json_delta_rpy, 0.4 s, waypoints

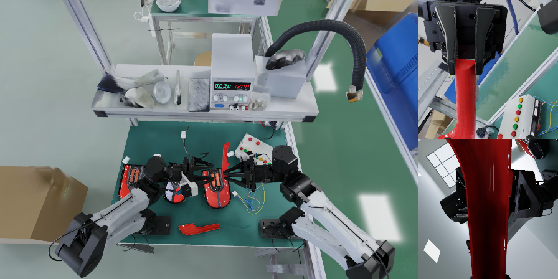R 122 -26 277, 1 98 -19, -50 -16 -85, 18. L 147 29 234, 7 -100 2, -56 -6 -83, 55. Camera -147 31 971, 50 1 -86, 2 -100 1

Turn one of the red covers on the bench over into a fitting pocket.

{"right": {"position": {"x": 0.1, "y": 0.0, "z": 0.2}, "grip": 0.13}, "left": {"position": {"x": 3.7, "y": -4.3, "z": 17.8}, "rotation": {"roll": -2.0, "pitch": -2.6, "yaw": 0.8}}}
